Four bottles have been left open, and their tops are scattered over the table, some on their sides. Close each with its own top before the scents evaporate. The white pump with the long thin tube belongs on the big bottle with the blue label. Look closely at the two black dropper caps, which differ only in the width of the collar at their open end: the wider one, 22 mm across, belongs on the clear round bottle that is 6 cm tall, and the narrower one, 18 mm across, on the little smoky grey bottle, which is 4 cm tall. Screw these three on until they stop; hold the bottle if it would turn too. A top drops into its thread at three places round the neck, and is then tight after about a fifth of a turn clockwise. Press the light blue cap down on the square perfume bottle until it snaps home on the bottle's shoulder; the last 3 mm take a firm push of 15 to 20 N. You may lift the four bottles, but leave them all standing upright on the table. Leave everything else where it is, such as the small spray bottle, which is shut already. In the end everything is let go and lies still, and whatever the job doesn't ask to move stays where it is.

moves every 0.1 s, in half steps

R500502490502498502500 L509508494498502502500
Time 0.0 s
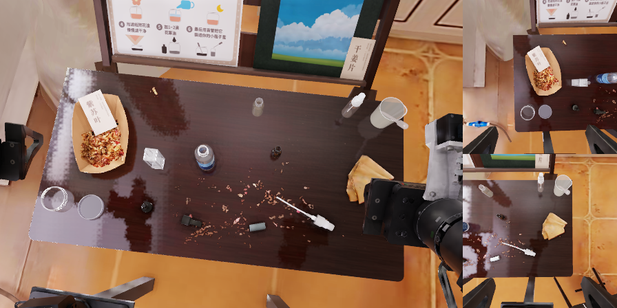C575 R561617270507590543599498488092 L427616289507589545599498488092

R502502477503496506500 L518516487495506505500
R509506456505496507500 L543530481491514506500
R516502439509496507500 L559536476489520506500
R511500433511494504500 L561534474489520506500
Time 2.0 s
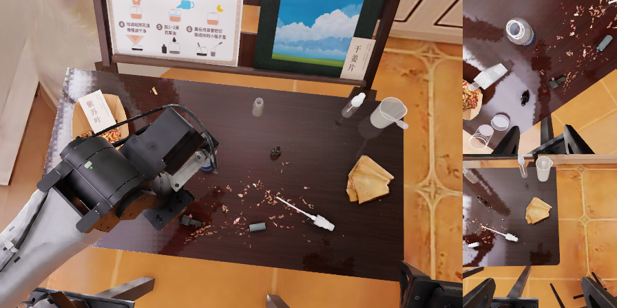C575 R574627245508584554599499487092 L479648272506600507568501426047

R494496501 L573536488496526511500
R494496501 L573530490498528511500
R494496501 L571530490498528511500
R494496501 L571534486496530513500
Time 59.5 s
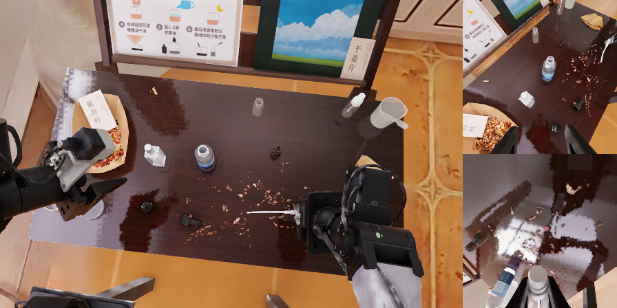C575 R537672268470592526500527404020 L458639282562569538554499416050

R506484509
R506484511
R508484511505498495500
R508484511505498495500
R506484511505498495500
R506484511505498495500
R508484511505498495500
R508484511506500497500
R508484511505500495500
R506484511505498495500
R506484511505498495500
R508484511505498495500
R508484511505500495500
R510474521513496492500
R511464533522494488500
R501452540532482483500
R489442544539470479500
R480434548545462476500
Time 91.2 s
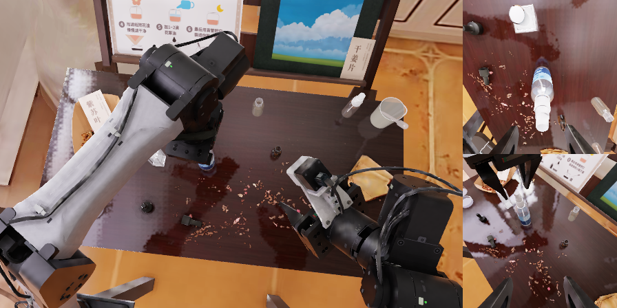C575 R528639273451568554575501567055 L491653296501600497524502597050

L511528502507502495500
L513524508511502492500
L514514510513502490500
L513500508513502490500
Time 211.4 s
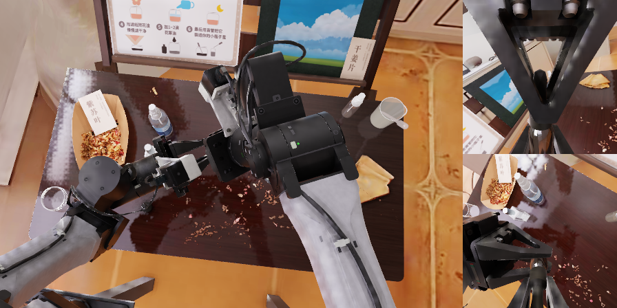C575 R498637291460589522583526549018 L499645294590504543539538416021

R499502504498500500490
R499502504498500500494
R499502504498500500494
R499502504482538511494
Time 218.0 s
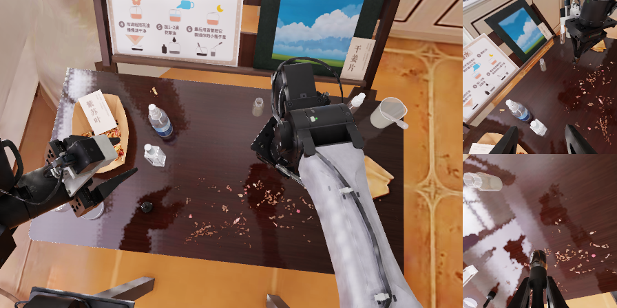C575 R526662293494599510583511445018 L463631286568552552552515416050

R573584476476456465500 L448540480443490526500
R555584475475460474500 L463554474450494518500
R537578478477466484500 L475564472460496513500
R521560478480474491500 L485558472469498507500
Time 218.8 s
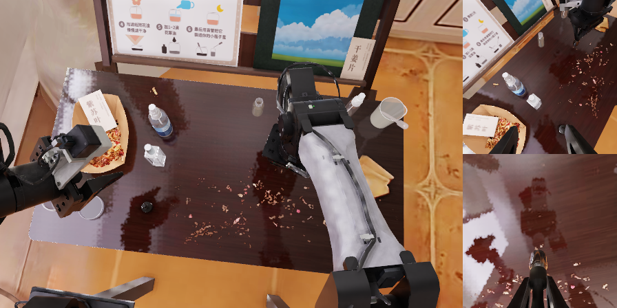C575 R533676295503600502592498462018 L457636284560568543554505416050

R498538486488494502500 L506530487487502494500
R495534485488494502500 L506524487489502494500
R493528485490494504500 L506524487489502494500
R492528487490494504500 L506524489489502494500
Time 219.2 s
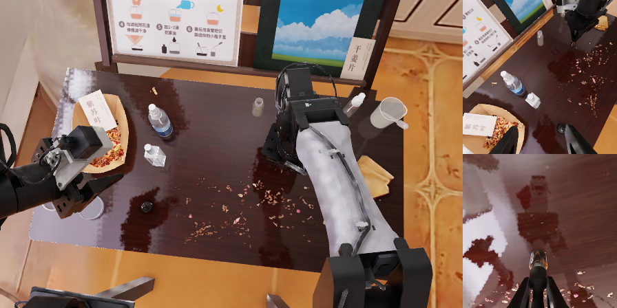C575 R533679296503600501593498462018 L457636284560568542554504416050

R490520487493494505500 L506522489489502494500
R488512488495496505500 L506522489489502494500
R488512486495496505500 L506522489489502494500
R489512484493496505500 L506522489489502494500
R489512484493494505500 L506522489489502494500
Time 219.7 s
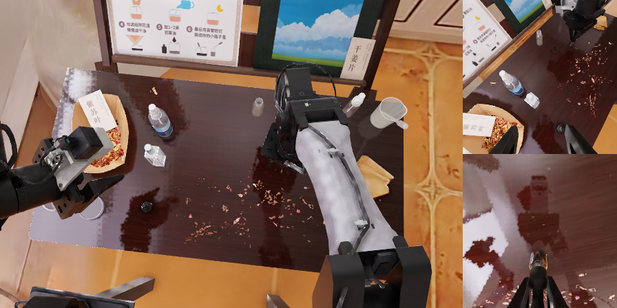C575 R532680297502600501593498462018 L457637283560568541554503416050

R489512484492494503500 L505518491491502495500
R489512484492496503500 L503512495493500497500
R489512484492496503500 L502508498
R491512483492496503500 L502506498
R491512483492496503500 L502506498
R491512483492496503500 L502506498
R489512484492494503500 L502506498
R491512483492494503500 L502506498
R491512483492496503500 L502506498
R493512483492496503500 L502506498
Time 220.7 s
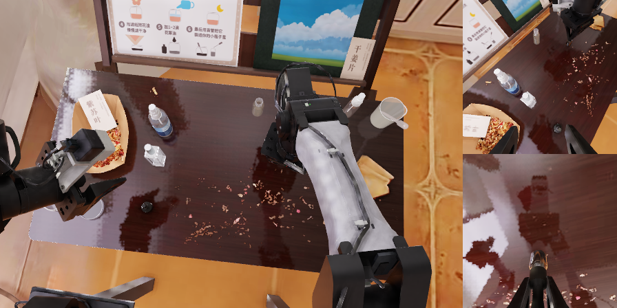C575 R532680297502600501593499462018 L458638282561568539553501415050

R493512483492496503500 L502506498
R493512483492496503500
R493512483492496503500
R493512483492496503500
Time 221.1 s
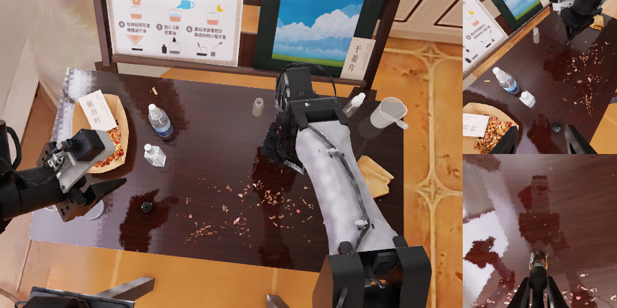C575 R532680297502600501593499462018 L458639282561569539554500416050

R493512485494496503500
R493512485494496501500
R495512485494496501500
R495512483492496501535
R497512482492496501535
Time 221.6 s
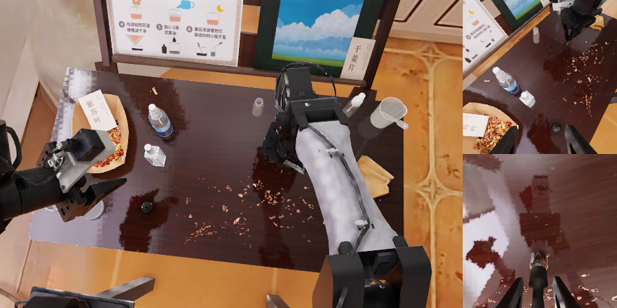C575 R532680297501600502593500462042 L458639282561569539554500416050

R497512484494496501520
R499512484494496501500
R499512484494496499500
R499512482492496499500
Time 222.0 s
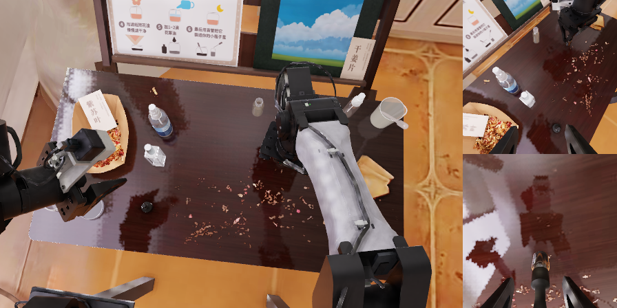C575 R531680297500600502593501462052 L458639282561569539554500416050

R499496482492496499500
R501480482494496499500
R499452480494496499500
R499426480494496499500
R497420496495492495500
R495426505496486490500
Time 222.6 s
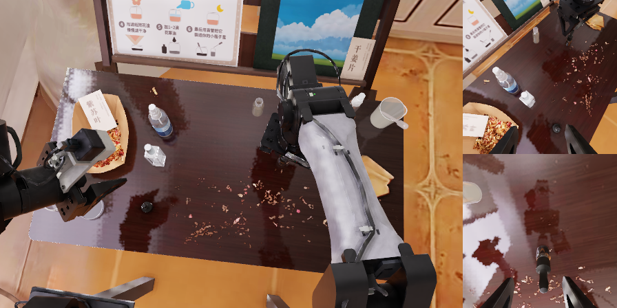C575 R531671301500600505593502463052 L458639282561569539554499416050

R484450523500480490500
R475480534502476488500
R477504534500478486500
R479508542504480485500
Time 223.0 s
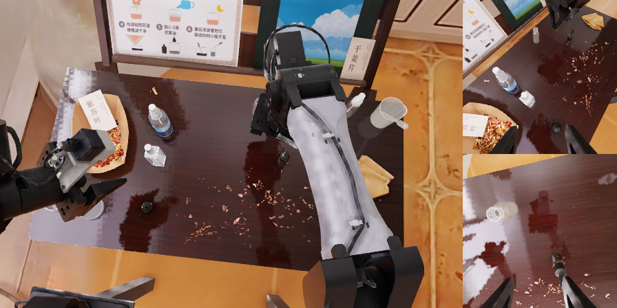C575 R526667309501599511596502471052 L458639282561569539554499416050

R481500556510480486500
R479494568516480487500
R485496557514484488500
R484502553514484488500
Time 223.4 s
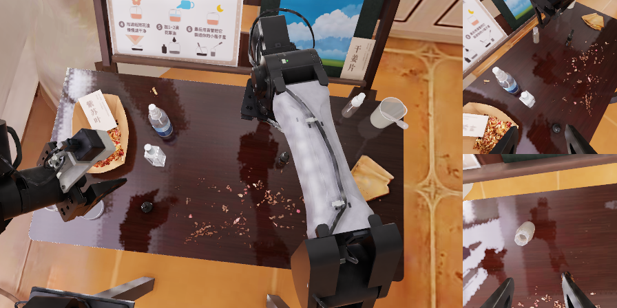C575 R522666318502599517598501479052 L458639282561569539554499416050

R486504551512486488500
R486504551514486488500
R487504547513488490500
R493502532509490490500
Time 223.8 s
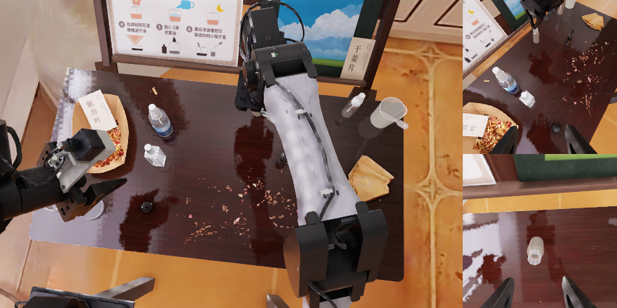C575 R519668324503598522599500484052 L458639282561569539554499416050

R496506527509492490500
R497510521507494491500
R497514519507494491500
R497520517505494491500
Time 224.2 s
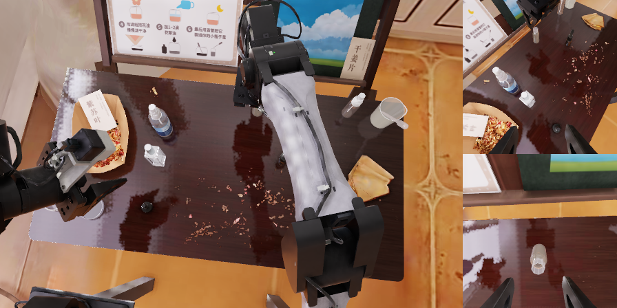C575 R519668327503597525599500485052 L458639282561569539554499416050

R498518512505494491500
R498518502501496496500
R499520492498498498500
R500522488
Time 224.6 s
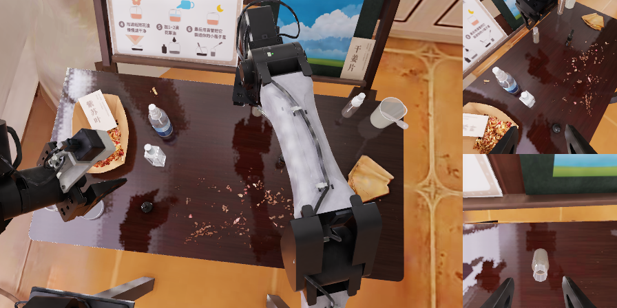C575 R518670328503597526599500486052 L458639282561569539554499416050

R500516490
R499508494
R499506494
R499506494
R499508494
R499506494
R499506494
R499506494
R499508494
R499508494
R499508494
R499508494
R499508494
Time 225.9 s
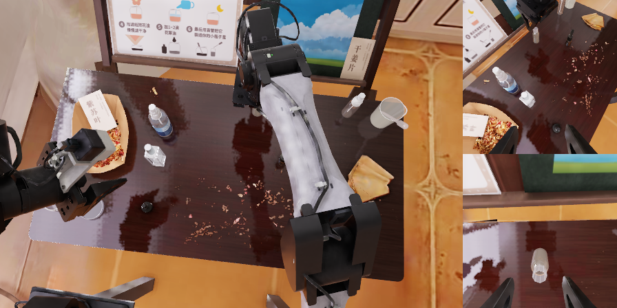C575 R518670328503597525599500486052 L458639282561569539554499416050

R501518492
R501528492496498499500
R501536496
R501534504
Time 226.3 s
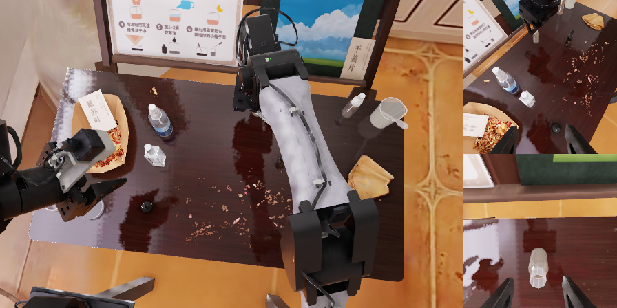C575 R519674327504597524599500486052 L458639282561569539554499416050

R501540504
R500534502
R501532504
R500532502
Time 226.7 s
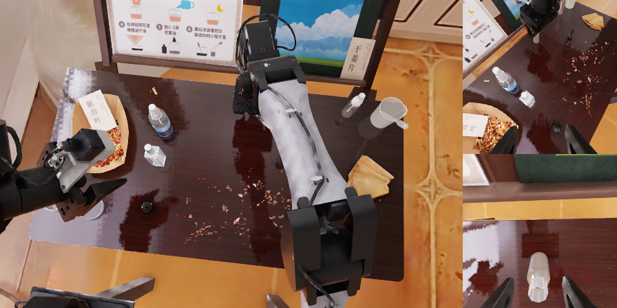C575 R519678327504597524599500486052 L458639282561569539554499416050

R500534502
R500534500
R500534500
R502530498
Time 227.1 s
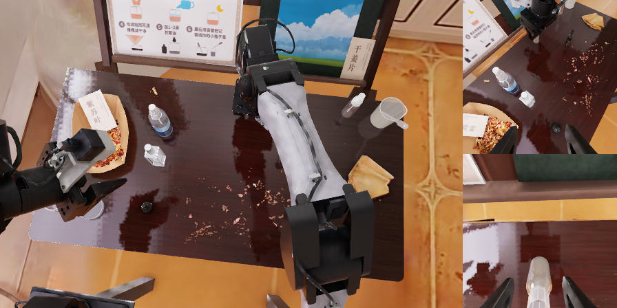C575 R518681327503597525599500486052 L458639282561569539554499416050

R500524500
R500520502500498500500
R500518502
R500516500
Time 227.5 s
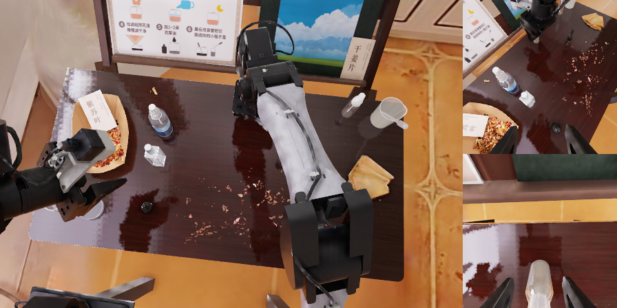C575 R518682328503597525599500486052 L458639282561569539554499416050

R500512500
R500512498
R502512498
R501512496
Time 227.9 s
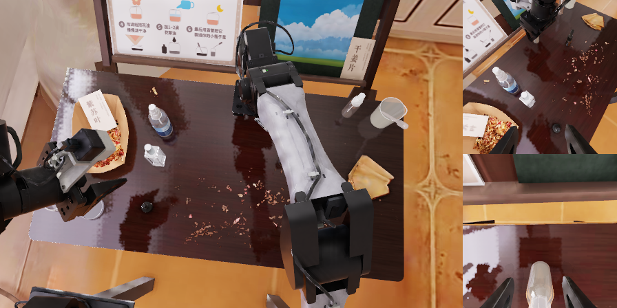C575 R518682328503597526599500487052 L458639282561569539554499416050

R501510496
R501510496
R501510496
R501510496
R501510496
R501510496
R501510496
R502508498
R500504500
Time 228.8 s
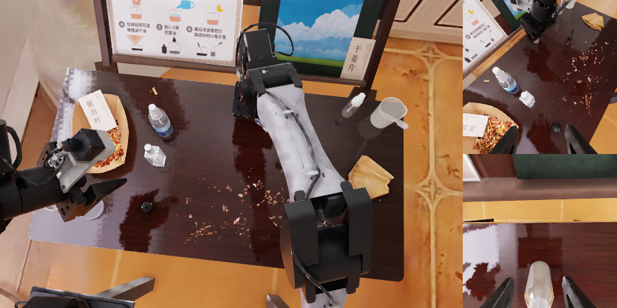C575 R518683327503597525599500487052 L458639282561569539554499416050

hold
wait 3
R500500500500500500495
R500500500500500500495
R500498502500500500492
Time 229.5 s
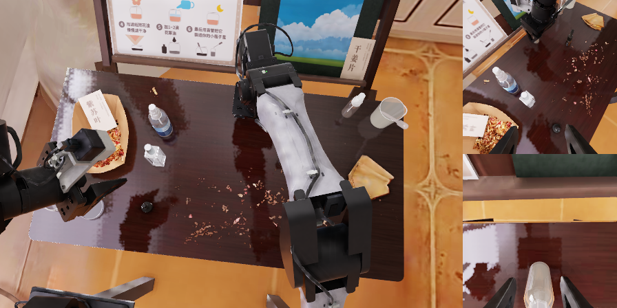C575 R518684327504597525599500487047 L458639282561569539554499416050

R500498500500500500492
R500498500500500500492
R500498502500500500492
R500498502500500500492
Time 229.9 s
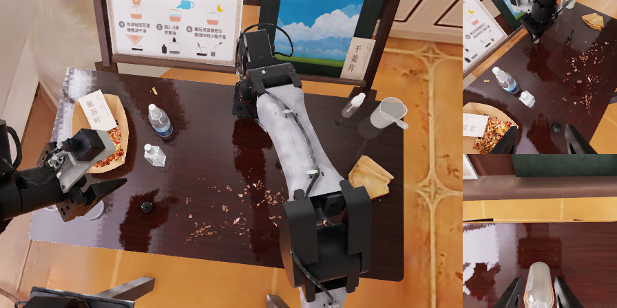C575 R518684327504597524599500487035 L458639282561569539554499416050

R500496502500500500492
R500496502500500500492
R500494502500500500492
R500494502500500500492
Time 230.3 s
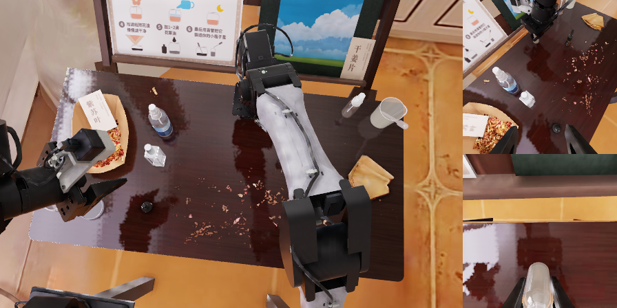C575 R518684327504597524599499487025 L458639282561569539554499416050

R500494502500500500492
R500494502500500500495
R500494502500500500495
R500474500502500500506
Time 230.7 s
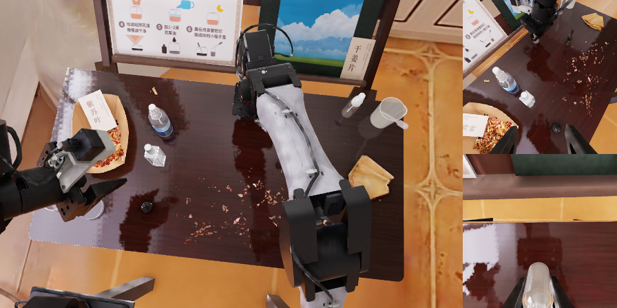C575 R518684327504597524599500487025 L458639282561569539554499416050

R500454500
R494442477500506498500
R488434453499512494500
R480444426497520496500
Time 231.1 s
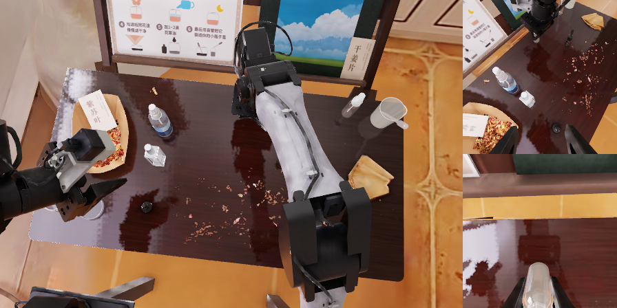C575 R517682325504597522599499486025 L458639282561569539554499416050

R469446410501524496500
R468448406504526497500
R468454414510530498500
R469460422514534498500
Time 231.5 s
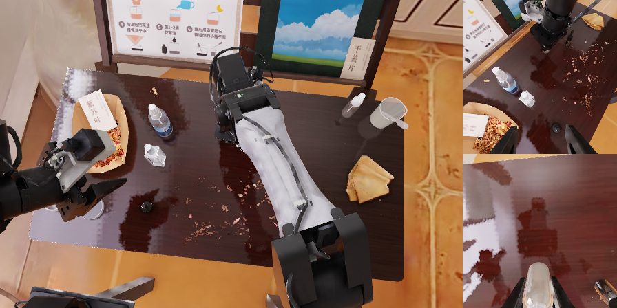C575 R510681309507598517598497478025 L458639282561569539554499416051

R471464434516534499500
R470464440520532501500
R472464440520532501500
R473464436520532501500
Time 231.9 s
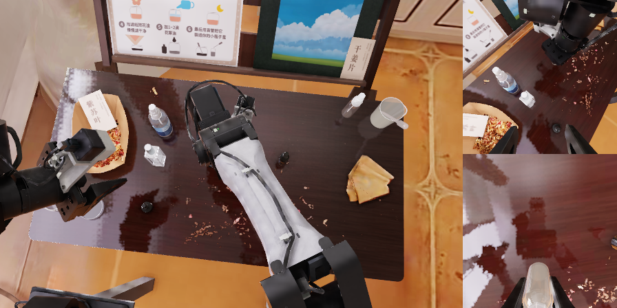C575 R504681297510598517595496468025 L458639282561569539554499416051

R483464460520528501500
R488470465518526499500
R493476469518526499500
R494480464516524499500
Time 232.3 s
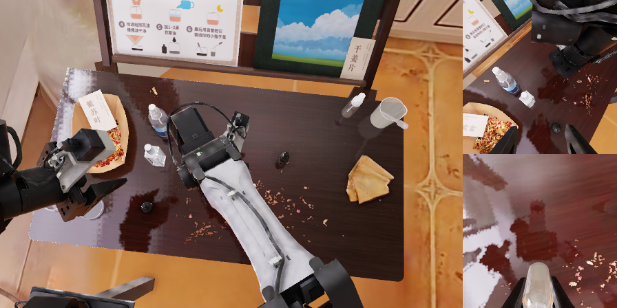C575 R500682289512598518592496460025 L458639282561569539554499416051

R493478469516520499500
R497480484516516499500
R505484495518514499500
R510488498516512499500
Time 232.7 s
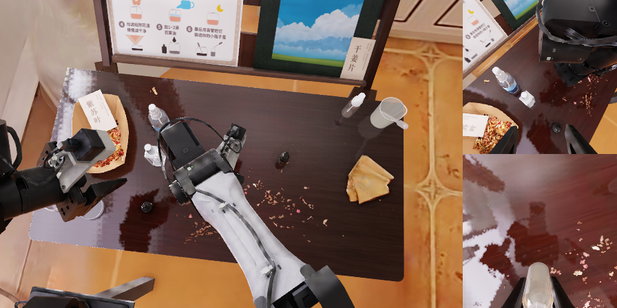C575 R499684286513597518590496456025 L458639282561569539554499416051

R508488499516510499500
R506484499514508500500
R508488497510506500500
R507494493506504501500
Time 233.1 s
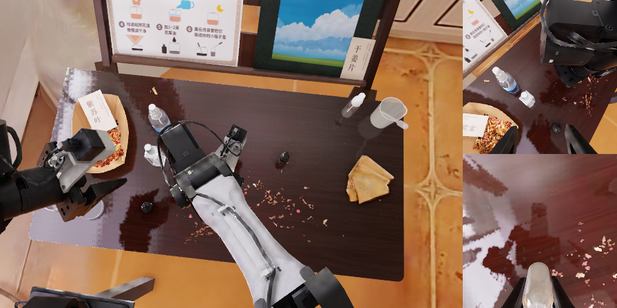C575 R498684286513597521589498455025 L458639282561569539554499416051

R507500491502504502500
R508500489
R508498489
R508500487
R508500487
R508498487
R508500487
R508500487
R508500487
R508500487
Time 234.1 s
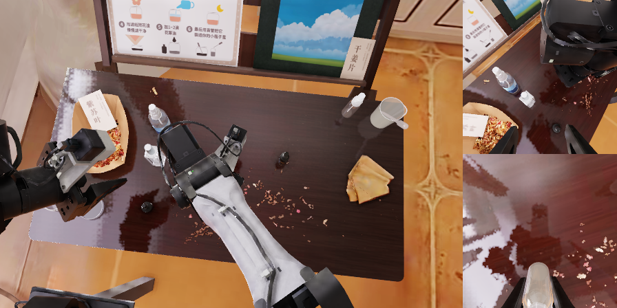C575 R498684287512597522589499455025 L458639282561569539554499416051

R508498487
R508498489
R507498491
R507498491
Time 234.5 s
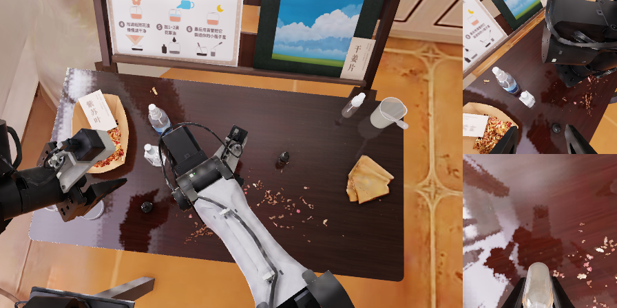C575 R498684286511597523589500454025 L458639282561569539554499416051

R507498491
R507498491
R507498491
R507500491
R505500493
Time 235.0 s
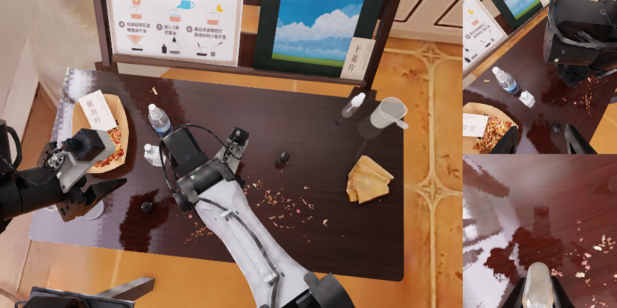C575 R499684286511597523588501453025 L458639282561569539554499416051

R503498495
R504500497
R504500497
R504498497
R502498498
R504500497
R504498497
R504498497
R504500497
R502498498
R504498497498498498535
R504498497498498498535
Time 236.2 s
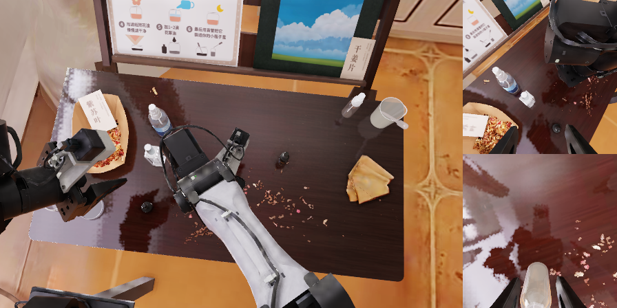C575 R499685285512597522588500453049 L458639282561569539554499416051

R502498498500498498519
R500494502
R498494502
R497492505
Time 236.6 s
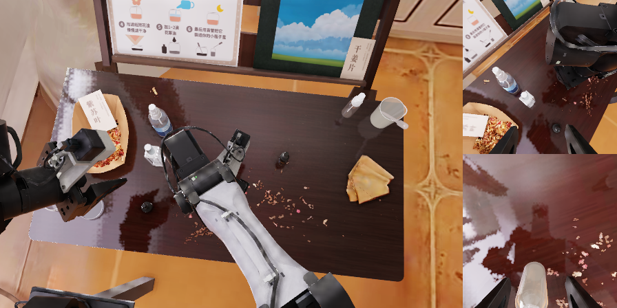C575 R499685285512597521588499453059 L458639282561569539554499416051

R499474504 L496504501494496501500
R497458505 L494510501490490504500
R499428504 L493518497478484504500
R496398511 L493522493470476503500
R490400516509498505500 L492520491474480502500
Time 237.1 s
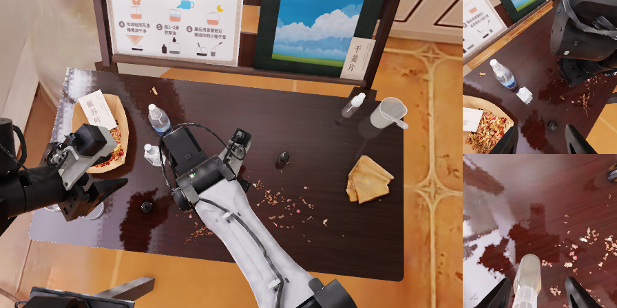C575 R500680284513597520588498453059 L457641282560572536559492419051

R499398508504492510500 L492520489470474503500
R513404492496486511500 L492522487466470504500
R532406485492472515500 L491528485461466507500
R550406484495464519500 L489530484457462507500
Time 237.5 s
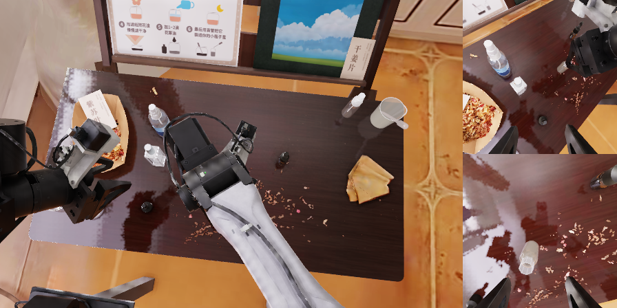C575 R502669283506598518590502457059 L458645280555577531568480429051

R563416473498454523500 L487528484457460509500
R563432463500446522500 L488524486459458511500
R539462465496454515500 L489512492473468509500
R534464470504452513500 L487512492473466510500
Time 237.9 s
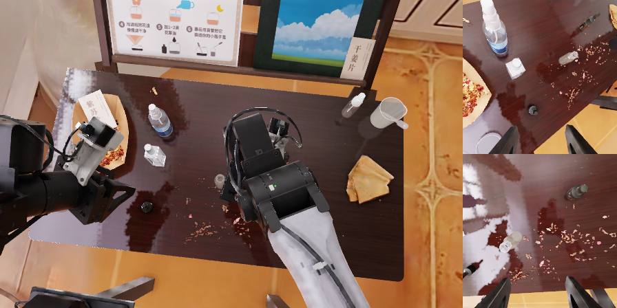C575 R513659279494598518595511472059 L457650278549584525578470445051

R534458474511448516500 L487514492473464510500
R548446472519446519500 L488520490468460513500
R553432479530446519500 L488522488468456515500
R545434480535442516500 L486522488468454517500
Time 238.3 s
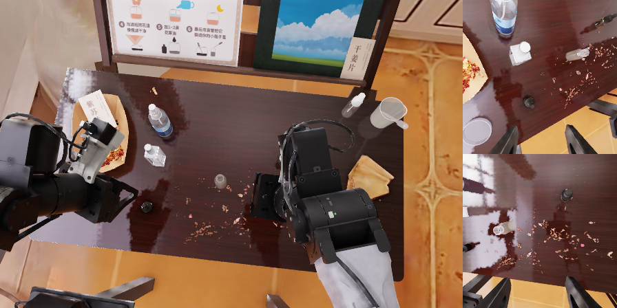C575 R523653274482595524597520491059 L458653276542589519587466463051

R541442477537440514500 L484522488469452519500
R537446480538442510500 L482524489471450521500
R538444482543444505500 L482524487471450523500
R534442482547446502500 L480524487476448524500
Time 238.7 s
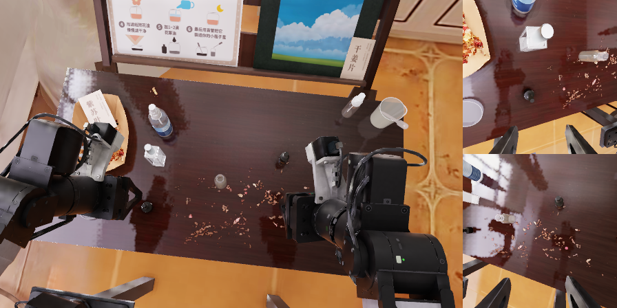C575 R532647270473590534596524513059 L458658274533594513594469487051

R532440483550446498500 L478526487476448526500
R532440485552448494500 L478526487478448528500
R530442487553450491500 L477530484479448530500
R526448488551452490500 L475530484481446532500
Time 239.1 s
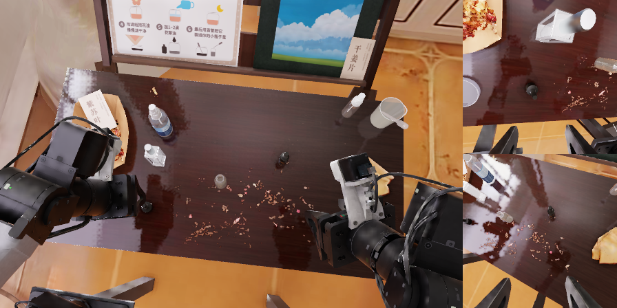C575 R541640267469582548593516532059 L458662272522597509597477510051

R522452488550456486500 L473532482483446531500
R512468498544462487500 L470534481485444533500
R505482507538468488500 L470536479487444535500
R496490513531474491500 L473544474485448535500
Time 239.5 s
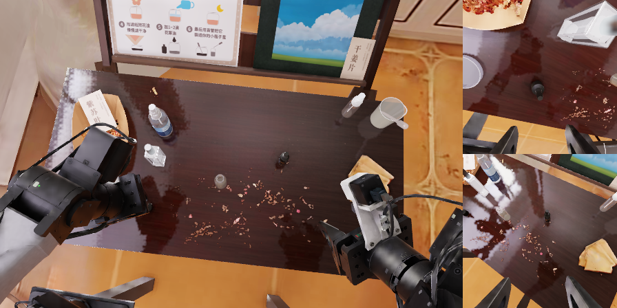C575 R545640264466577555589507545059 L459666270511599506593487534051

R497490519527480491500 L477548471484450535500
R501482520521488492500 L481544481487458531500
R505478519517492493500 L484536490492468524500
R505474519515494493500 L486526500495478517500
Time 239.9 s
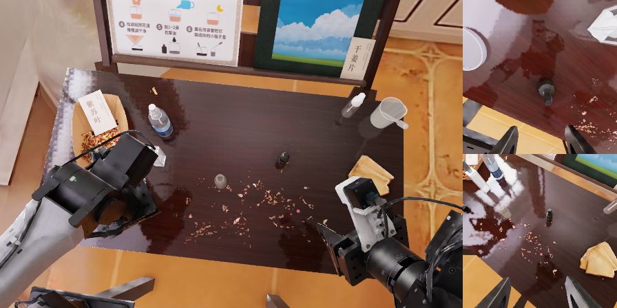C575 R544642264465576555588506548059 L460672268502600499587499550051

R505474519515494493500 L491522508498486512500
R505474519515494493500 L494518511500492510500
R505474519515494493500 L498516512501496508500
R505474519515494493500 L500514512503498506500
